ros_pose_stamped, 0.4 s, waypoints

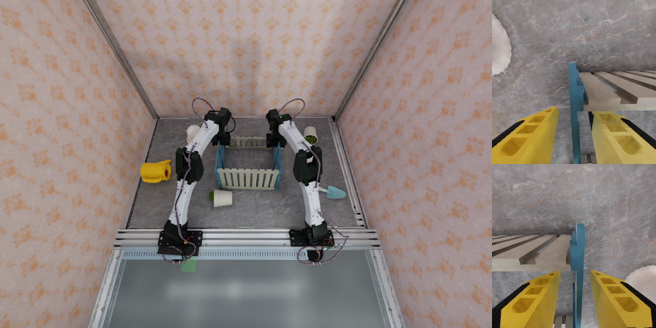R 466 -158 78, 13 -1 -99, -2 -100 1, 40. L 480 130 79, 15 0 -99, -3 -100 -1, 39. Camera -160 -4 985, 50 0 -87, 0 -100 -1
right_pose: {position: {x: 0.4657, y: -0.1577, z: 0.0780}, orientation: {x: 0.998, y: -0.007, z: 0.066, w: 0.004}}
right_gripper: {position: 0.0401}
left_pose: {position: {x: 0.4799, y: 0.1297, z: 0.0794}, orientation: {x: -0.997, y: 0.015, z: -0.076, w: 0.002}}
left_gripper: {position: 0.0392}

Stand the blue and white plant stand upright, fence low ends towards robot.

right_pose: {position: {x: 0.4706, y: -0.1603, z: 0.0754}, orientation: {x: 0.997, y: -0.013, z: 0.077, w: 0.001}}
right_gripper: {position: 0.0404}
left_pose: {position: {x: 0.4832, y: 0.1294, z: 0.0814}, orientation: {x: -0.996, y: 0.015, z: -0.085, w: -0.001}}
left_gripper: {position: 0.0394}
